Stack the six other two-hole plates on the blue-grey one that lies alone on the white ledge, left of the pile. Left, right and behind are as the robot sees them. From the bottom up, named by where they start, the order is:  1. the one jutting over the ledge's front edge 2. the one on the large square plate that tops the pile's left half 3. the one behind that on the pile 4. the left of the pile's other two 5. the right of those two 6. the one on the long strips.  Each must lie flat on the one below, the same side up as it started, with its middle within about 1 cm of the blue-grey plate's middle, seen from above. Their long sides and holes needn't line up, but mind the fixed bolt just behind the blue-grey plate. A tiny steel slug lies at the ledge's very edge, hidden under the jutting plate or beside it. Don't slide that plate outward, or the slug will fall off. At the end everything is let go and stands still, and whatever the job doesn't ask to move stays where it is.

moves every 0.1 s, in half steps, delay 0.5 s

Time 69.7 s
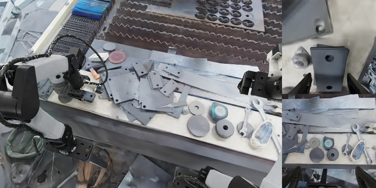C562 R589618319511589545596501474093 L429688346501600499482499402062

L609518549484362500500
L610514559489356499500
L616512566494354500500
L616512568496354499500
L618514567496354499500
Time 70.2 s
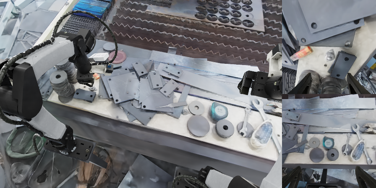C562 R589618319511589545596501474093 L444672357502600504516504401062

L615520564494354500505
L613524562492356500505
L605536556492362502500
L597548550491368505500
L564560528487396506500
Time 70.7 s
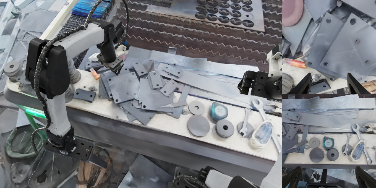C562 R589618319511589545596501474093 L469672371502600502583500444062

L532568512488424508500
L499558490487454512500
L492540492490472509500
L496528499496486507500
L499526502498492507500
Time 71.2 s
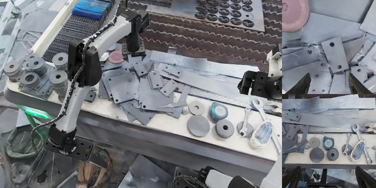C562 R589618319511589545596501474093 L495673387506600506598493520066

L499528502498496507500
L497532503498498507500
L494532502496498507500
L494522502
L497508503
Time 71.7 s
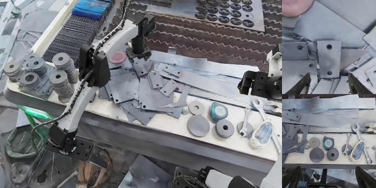C562 R589618319511589545596501474093 L498677387503600502590496544066

L499496502
L499494502
L501494502
L501494502
L501494502
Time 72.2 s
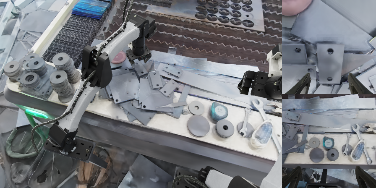C562 R589618319511589545596501474093 L498682387500600500589500545066

L500494500
L502496499
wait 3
L501504502499502496500
L501510502498502494500
L502516501496502493500
L504512505497502488500
L507510511496502487500
L505520509492502488500
L505518509495502489500
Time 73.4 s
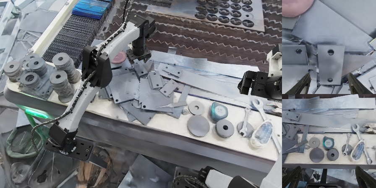C562 R589618319511589545596501474093 L498682387499600500589501545066

L506524507495502491500
L505526505496502493500
L502526501495502495500
L501522502495502497500
L498520501
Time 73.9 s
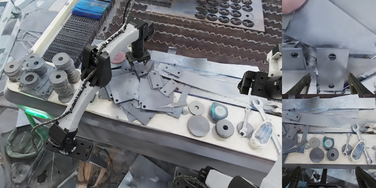C562 R589618319511589545596501474093 L497685387502600497589500545066

L499520502
L499520502
L498520501
L501516502
L502508499
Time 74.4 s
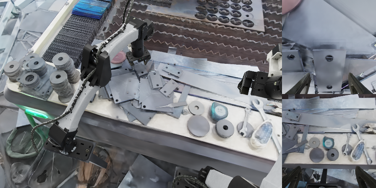C562 R589618319511589545596501474093 L498686388504600496590498544066

hold
hold
hold
hold
hold
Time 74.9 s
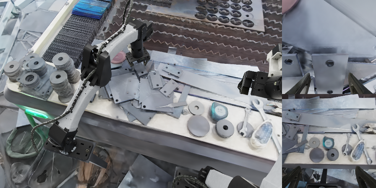C562 R589618319511589545596501474093 L498688388505600495590498544066

hold
L500496500
L500496500
L500496500
L500496500500500500464
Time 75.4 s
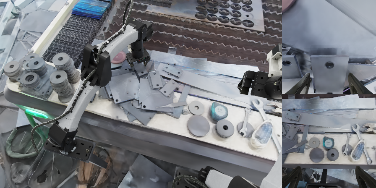C562 R589618319511589545596501474093 L498689388505600494590498544066

L500496500502500499464
L500496500500500500481
L500496500500500500482
L500480500502500499482
L500464500504500499490
L480434489504520499490
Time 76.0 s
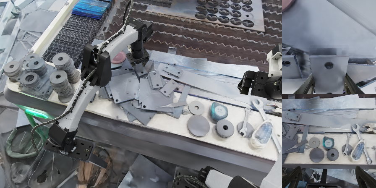C562 R589618319511589545596501474093 L498689388505600494590498544050

L461404478502540501490
L431404459504572501490
L404408446508594500490
L387432438512612497490
L394452455518622489490
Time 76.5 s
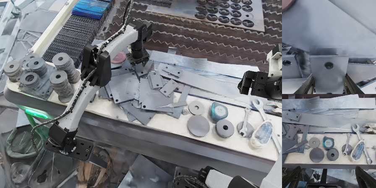C562 R589618319511589545596501474093 L498689387505600493590498543049

L404472466519628486490
L406482468519632486490
L407484465519636486490
L405482464521636486490
L405480464520636484490
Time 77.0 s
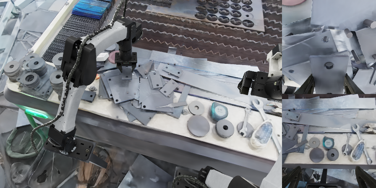C562 R589618319511589545596501474093 L480679373498599486600502499049

L405482464519638485490
L407486465517634487490
L411492464515632487490
L421502468514620490490
L430510472512610490490
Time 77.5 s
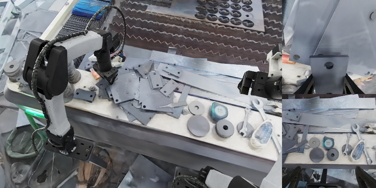C562 R589618319511589545596501474093 L457679358497599490571495430049

L456526489511580493490
L476536504511554493490
L494536516511532495490
L499532519509518495490
L503520518507510496490
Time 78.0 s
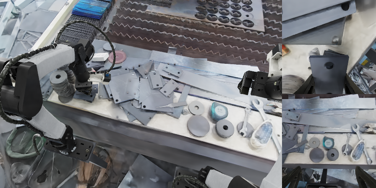C562 R589618319511589545596501474093 L435680347499600494506494400049

L502510516507506496490
L503502512505502496490
L503500510
L502500506
L504500505
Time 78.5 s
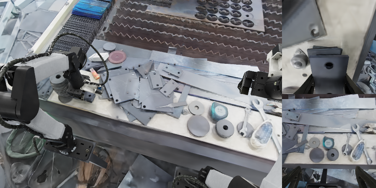C562 R589618319511589545596501474093 L430686345500600496478496402049

L503500503
L503500503
hold
hold
hold
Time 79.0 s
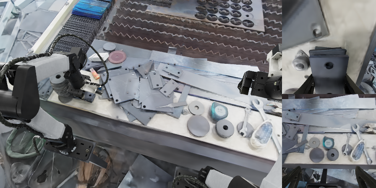C562 R589618319511589545596501474093 L430688346500600498476498403049

hold
hold
hold
L500498500500500500518
L500498500500500500518
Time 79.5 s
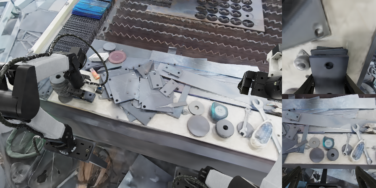C562 R589618319511589545596501474093 L430688347501600499476499403049

L500482500500500500514
L500466500
L524430506500484500500
L549398511501468498500
L597408519501434498500
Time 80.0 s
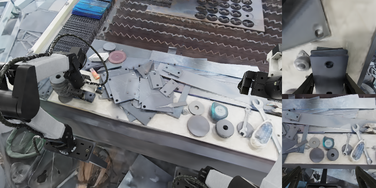C562 R589618319511589545596501474093 L430688347502600498476499403058

L633434517496406495500
L653472512492384494500
L654496518490368494500
L652502524493360496500
L655498534498356494500
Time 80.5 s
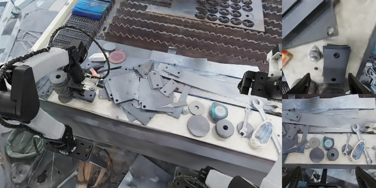C562 R589618319511589545596501474093 L435679351502600501484502401066

L654494540503354495500
L654496538503354497500
L652498539504356499505
L647502538502356501505
L632516534504364505500
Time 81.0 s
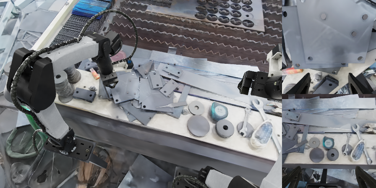C562 R589618319511589545596501474093 L467673356505600502543500410066

L616528528502372508500
L566538513499402513500
L525542501500430515500
L487530491498456517500
L480510495502474514500
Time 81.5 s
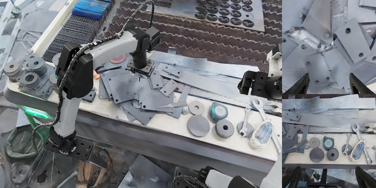C562 R589618319511589545596501474093 L505673366507599508595496468070

L487500504505486509500
L491500505507492509500
L491502505506494507500
L491502505507496509500
L493502504504498507500
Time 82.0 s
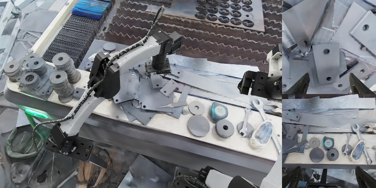C562 R589618319511589545596501474093 L520680368502600508599497515070

L494504502504498505500
L498504501
L499506498
L499506498
L499506498
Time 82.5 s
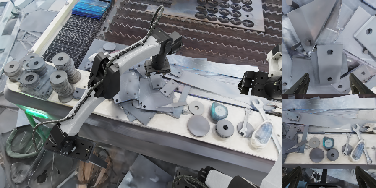C562 R589618319511589545596501474093 L519679369499600509598499520070

L499506498
L499506496
L501504498
hold
L504496501
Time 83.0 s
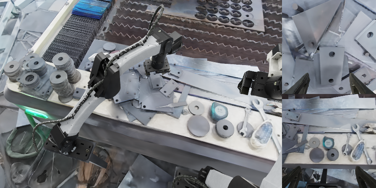C562 R589618319511589545596501474093 L518679370497599511598500521070

L504496501
L506502500
L510508497
L509514495500502500500
L510518491
L508528492499502504500
L508538492
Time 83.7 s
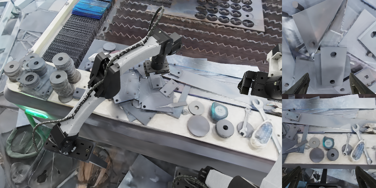C562 R589618319511589545596501474093 L517680369497599510598501521070

L505538496
L501532498
L501518502
L499508504
L501502504
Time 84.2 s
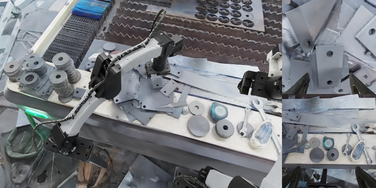C562 R589618319511589545596501474093 L519682368497599511598501520070

hold
hold
hold
hold
hold
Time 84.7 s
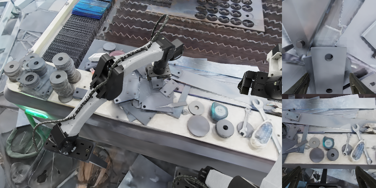C562 R589618319511589545596501474093 L520687367495599510598503519070

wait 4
L498502499
L498502499
L498504499
L498508499
L498508499
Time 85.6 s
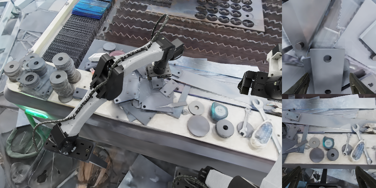C562 R589618319511589545596501474093 L520687368496599511598502520070

L498506499
L498508499498500501460
L498508499498500501461
L499506498498500501479
L501506496498500501483
L501488496498500501483
L499470498498500501483
L473440493498518499490
L444408486498536499490
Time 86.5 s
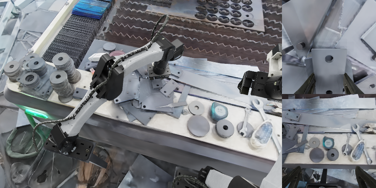C562 R589618319511589545596501474093 L520687368495599511598503520049

L394408469499572498490
L360410472502596491490
L346420482507614481490
L359428500511626474490
L372442504515634471490
L376452501513642473490
